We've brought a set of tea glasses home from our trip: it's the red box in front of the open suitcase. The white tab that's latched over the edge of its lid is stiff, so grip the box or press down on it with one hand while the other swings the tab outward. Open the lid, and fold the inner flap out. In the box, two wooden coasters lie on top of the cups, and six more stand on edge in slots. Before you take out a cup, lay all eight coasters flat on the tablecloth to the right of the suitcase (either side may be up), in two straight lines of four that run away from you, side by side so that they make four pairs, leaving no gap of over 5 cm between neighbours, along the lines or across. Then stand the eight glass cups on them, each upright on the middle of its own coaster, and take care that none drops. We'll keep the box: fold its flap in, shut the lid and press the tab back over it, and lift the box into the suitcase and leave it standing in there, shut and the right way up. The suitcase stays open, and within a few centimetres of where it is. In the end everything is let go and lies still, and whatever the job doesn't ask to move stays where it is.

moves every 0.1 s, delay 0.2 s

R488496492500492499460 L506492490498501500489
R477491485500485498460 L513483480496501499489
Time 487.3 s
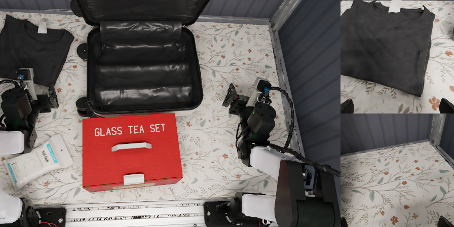C568 R584693348508529595599512488094 L416711348490549587599503510093

R467487478500478497475 L518474471495501499494
R462485476500475496495 L520468469496501499500
R460490475498474496500 L517475466493500499500
R459496474496473496500 L516485463489499499500
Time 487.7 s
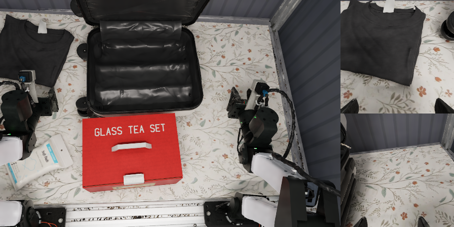C568 R578689344496527596599511502052 L420704343493550586600502507083

R459498473494473496500 L515488461487499499500
R459499472494473496500 L515488461487498500500
R458497471494473496500 L514483463488498500500
R457492472496473496500 L514477465490498500500
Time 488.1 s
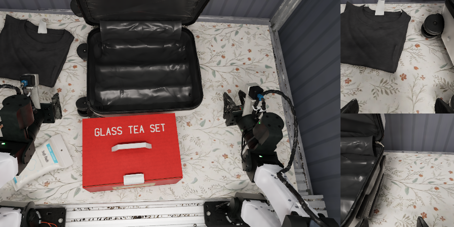C568 R568684337474526593597507525050 L427696333496555584600501504083

R457487473497473496500 L513475466491497500500
R458484474498474496500 L513476465491497500500
R459484473497475496500 L513478464490497500500
R460484472497475497500 L513478463490496500500
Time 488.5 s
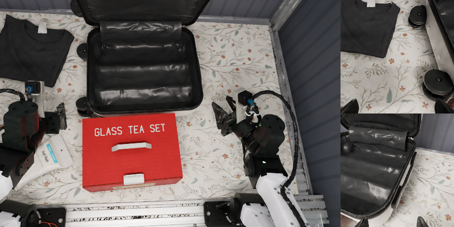C568 R557680329453529583588504548050 L435689323499561579600500501083

R461484472497476497500 L513479463491496501500
R462485471497476497500 L513480463491496501500
R461486470497475497500 L513482463491495501500
R462486470498475497500 L513482464492494501500
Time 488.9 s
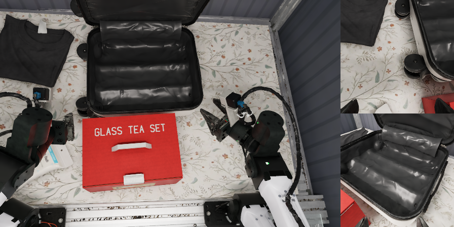C568 R545675322436532570574502567050 L444682312503568574600499497083

R462489469498475497500 L514484465493494502500
R461492469498474497500 L514487466493493503500
R461496469498474496500 L513489468493492503500
R461497470498473496500 L514489469494492503500
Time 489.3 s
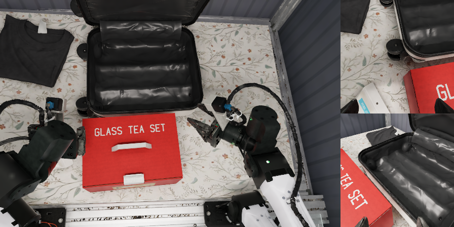C568 R533670314422534552555500583050 L454677301507574567600498493083

R462501470498473497500 L514490471495492503500
R463503470499473497500 L515491472496493503500
R463506470499472497500 L516493474496493503500
R463504470500472498500 L518493475497493503500
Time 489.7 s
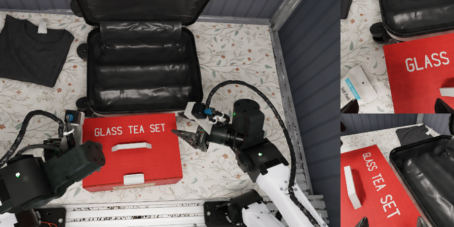C568 R521671306412538529532501595050 L465675291507579561600498491083

R463504471501472499500 L519494476497494503500
R464505470500472499500 L520495476497494503500
R476501477500480500500 L520495477497495503500
R487497485500487501500 L522495476497496503500
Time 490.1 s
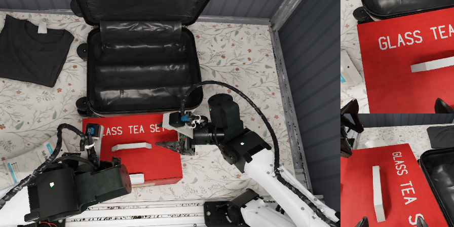C568 R509675298409542504505502600050 L476675282506583555600499491083

R497494491500493501500 L511496484498496503500
R498494493500495501500 L509497485497497503500
R498495493499496501500 L507497485496497504500
R498497493498497500500 L511497483496499504500
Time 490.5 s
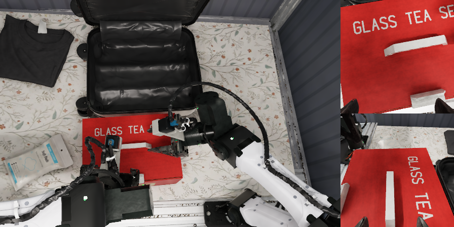C568 R505675295410542494494500600050 L485675275505585553600499492083

R498497494498497500500 L505498487497499504500
R499497496 L500499489498498504500
R500499498 L499497490498498504500
L501497490498499504500
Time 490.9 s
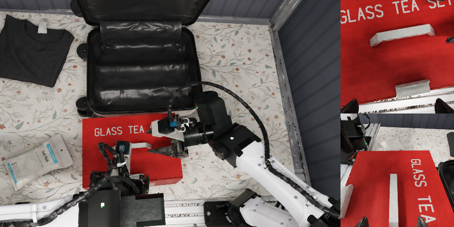C568 R504674294410542492491500600050 L491675271505587550600498493083

L501497491498500504500
L499498493499500504500
L498497493499500504500
L498497493499499505500
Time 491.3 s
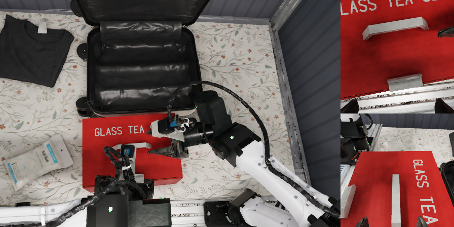C568 R504674293410542490490501599050 L494675269505588548600498493083

L499498493499499505500
L496498495499499505500
L493498496500500505500
L491497498500500504500
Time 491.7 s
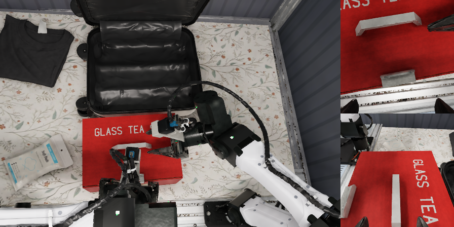C568 R504674293410542490490501599050 L496675267505588547600498493083

L491496498500500504500
L491496499500499504500
L491496499500499504500
L492497499500500504500
L494499499500500503500
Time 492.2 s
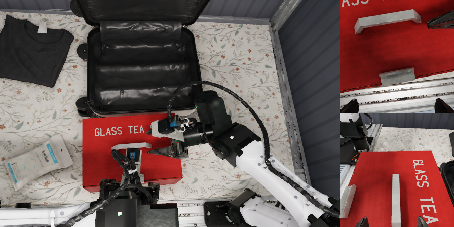C568 R504674293410542490490501599050 L496675267505588546600498493083

L496500499
hold
hold
hold
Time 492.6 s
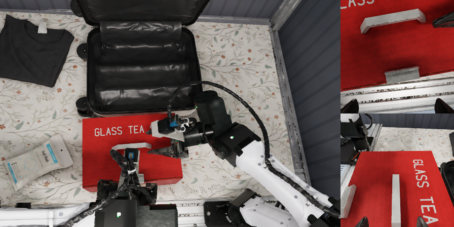C568 R504674293410542490490501599050 L495675266502589546600501493083

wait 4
R489506501500499506500 L503504504494497500500
R478511501499498511500 L504508507488495500500
R478521500498498511500 L505511509482493500500
R483524499499499508500 L503514510479493501500
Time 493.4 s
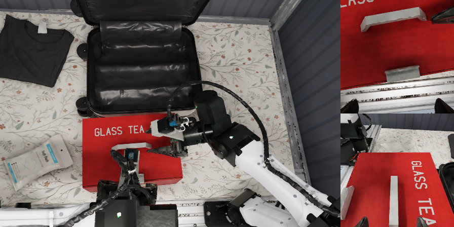C568 R503675294409540491490500599050 L495675266502590544600501494083

R490509501501500507500 L505514507478494500500
R494499501503500506500 L505514504477495500500
R497495500502500504500 L506514503477496499500
R499498497 L505514502478496499500
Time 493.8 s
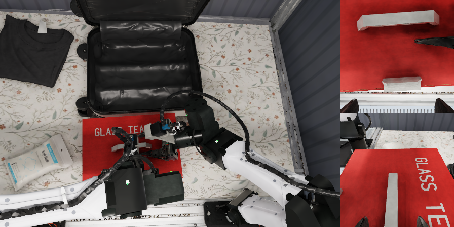C568 R498683294407535489489503599050 L496679271498596527600501505083

R500501496 L503511499484498499500
R500502495 L502510497489500499500
R500502496 L502509496494502499500
R500501497 L501511499496501499500
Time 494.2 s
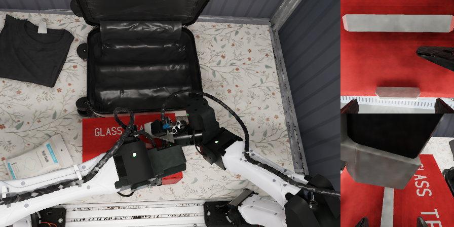C568 R498681295406533490489500599050 L497683273497600509599502512083

L499513501
L498516502
L498516502
L498513502
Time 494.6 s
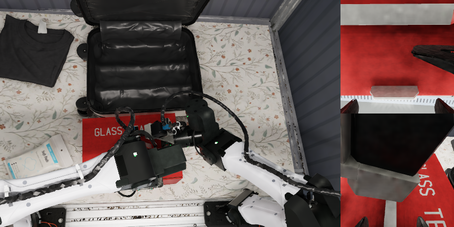C568 R498682294406532489489501599050 L498684272499600506599501511083

L498511502
L497508502
L497508502
L496507501
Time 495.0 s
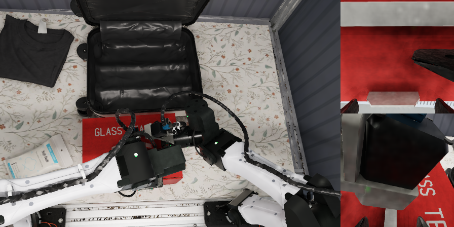C568 R498682294406532489489502599050 L498686272499600506599500511083

L496507501
L496506501
L498504500
L499502500
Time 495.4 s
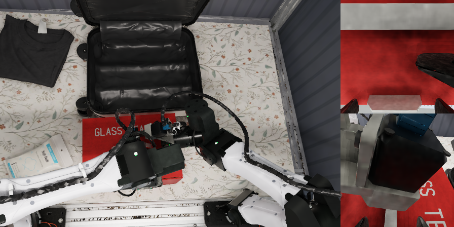C568 R498682294406532489489501599050 L498687272499600505599501511083

hold
hold
R500500500500500500460 L500501500500500500460
R500500500500500500460 L500501500500500500460
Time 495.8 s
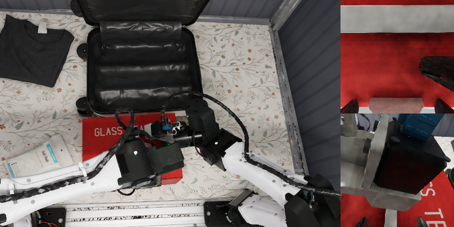C568 R498682294406532489489501599050 L497687272498600505599501511083

R500500500500500500468 L499501500500500501460
R500500501501500500488 L500501500500500500460
R500500501501500500489 L500501500500500500460
R500500501500500500489 L500501500500500500460
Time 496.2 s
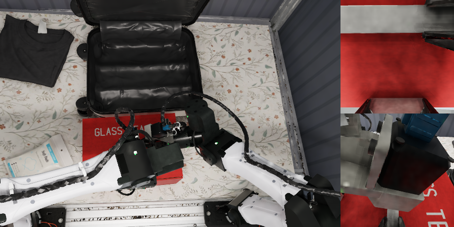C568 R498682293406532488488502599012 L497688272499600504599501511054

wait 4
L500500496508500501490
L500499492515500502490
L500498491522500503490
L500499489525500503490
L500500488525499503490
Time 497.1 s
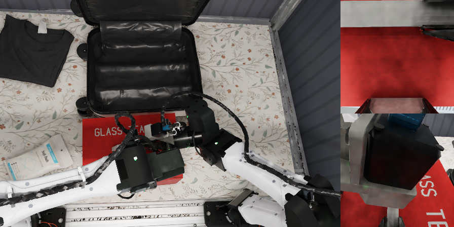C568 R498682293406532488488502599012 L497687272498599512599501511054

L500500487524500503490
L500501490516500502490
L500502489514500502490
L500503488513500502490
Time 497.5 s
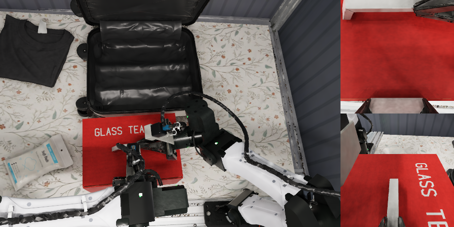C568 R498682293406532488488502599012 L498687269495592539599501511054

L500503487514500502490
L500504486513500502490
L501505486513500502490
L501506485513500502490
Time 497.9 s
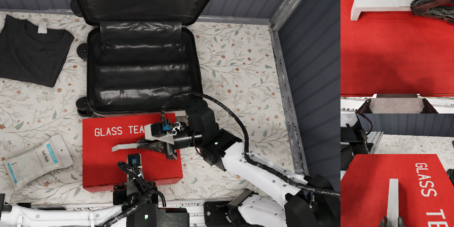C568 R498682293406532488488502599012 L498687268493584553599501511054

L501506486508500501490
L501505488503500500490
L501505490
L501506489
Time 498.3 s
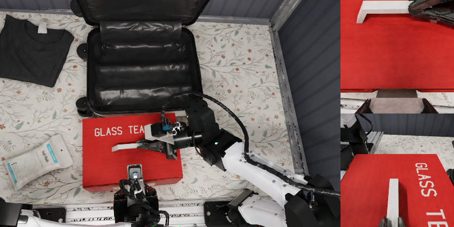C568 R498682293406532488488502599012 L498687267492575566599501511054

L502506489
L502506489497500500490
L502506489497500500490
L502506489497500500490
L502505490497500500490
L502504491496500499490
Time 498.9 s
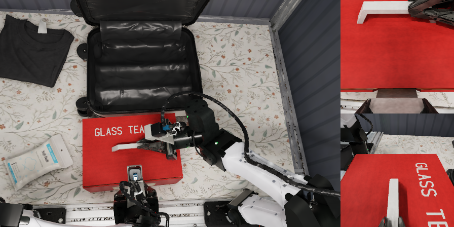C568 R498682293406532488488502599012 L498687266492574567599501511054

L501504491495500500490
L501504491495500500490
L501504491495500500490
L501504491495500500490
L502504491495500499490
L502504491495500499490
L502504491495500499490
L501504491495500500490
L501504491495500500490
L501504492495500500490
R500494503493501499490 L501504491495500500523
R500488504485501498490 L501504491495500500523
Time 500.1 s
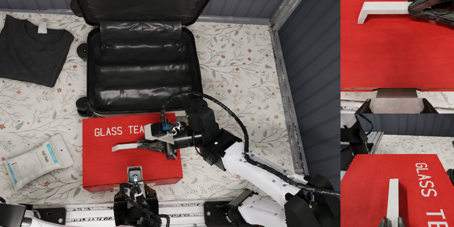C568 R498682293406532488488502599012 L498687266492573568599501511054

R499482506479500498490 L501504492495500500521
R499480506475500497490 L499494505
R500480507474500497490 L497477511506501499500
R500481507474501497490 L496464510507503499500
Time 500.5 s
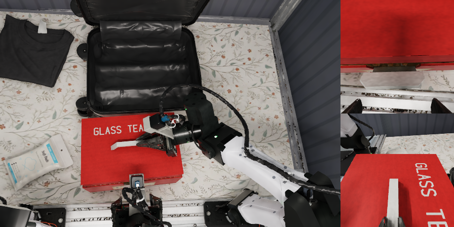C568 R497679295407532483488515598012 L499692260492580560600502510075

R500482508474501497490 L494458510508510498500
R500482509474501497490 L493455511509518497500
R500483511473501497490 L489456513511523497500
R500484511473501497490 L489461513513527499500
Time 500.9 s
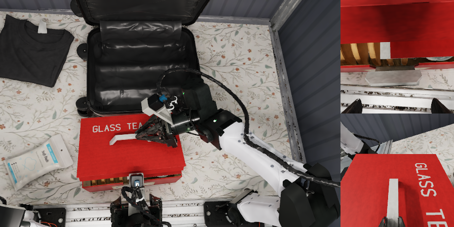C568 R496673298408530475489540591012 L498687260495580560600502507075

R500485512473501497490 L495472512512520500500
R500486513473500496490 L501480511511513500500
R500488513474500496490 L504486511510507499500
R500491511477500497490 L502488510509504499500
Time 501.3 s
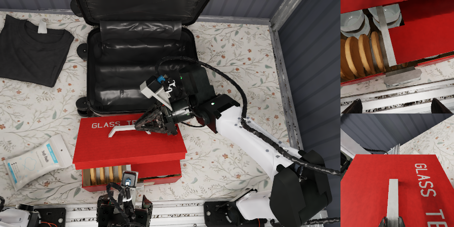C568 R496668303408525469491564577012 L494679260508578562599500487075

R501493507482500497490 L502488510509503498500
R501496503488501498490 L501487510509502498500
R501496502489500498490 L501488509508502498500
R501497503489500498490 L500490507506501498500
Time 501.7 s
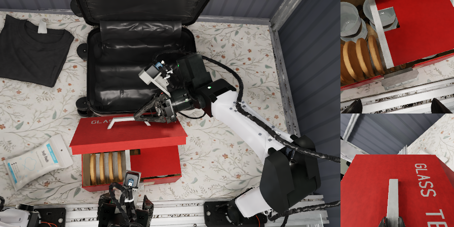C568 R495666308409520464493579561012 L495679261510577563599501483075

R501496505486500497490 L500493505504500498500
R501496505486500497490 L500496503
R501497503488500497490
R502498500492500498490
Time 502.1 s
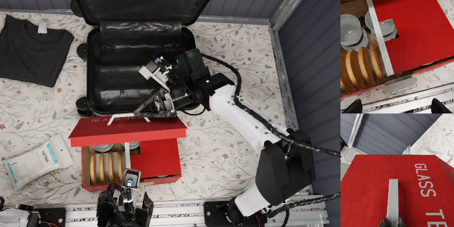C568 R495665310409517462494585553012 L495676263512573567598501482075

R502499497495500498490
R502499496497501498490
R502499496497500498490
R502499496497500499490
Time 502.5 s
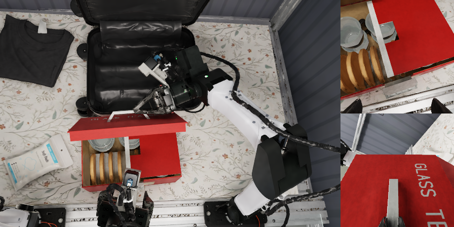C568 R495664311409516461494588548012 L495676263512572568598501482075

R502499496497500499490
R502499496
R502499497
R502499497
R502499496
R502499496
R502499497
R501499497
R501499497498500499519 L500501500499500500460
R501499497498500499519 L500501500499500500460
R501499498499500500516 L500501499499500500460
R499499502504500502500 L500501499499500500464
R498500503506500503500 L500501500499500500473
